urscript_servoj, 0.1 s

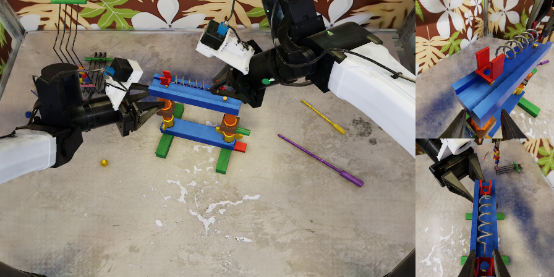R joints 26 102 91 -41 -34 -36, 370 -16 229, 21 72 -67, 96 -28 0, 19. L joints -9 96 45 27 49 18, 389 113 161, 46 -84 -27, -87 -48 2, 40. Camera -6 -5 720, 48 1 -88, 1 -100 -1
servoj([0.4528, 1.7775, 1.5933, -0.7169, -0.5910, -0.6302]) # right
rq_move(204) # right
servoj([-0.1608, 1.6690, 0.7788, 0.4660, 0.8503, 0.3160]) # left
rq_move(146) # left

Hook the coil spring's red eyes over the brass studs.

rq_move(255) # right
servoj([-0.1756, 1.7010, 0.7850, 0.5183, 0.8266, 0.2974]) # left
rq_move(145) # left
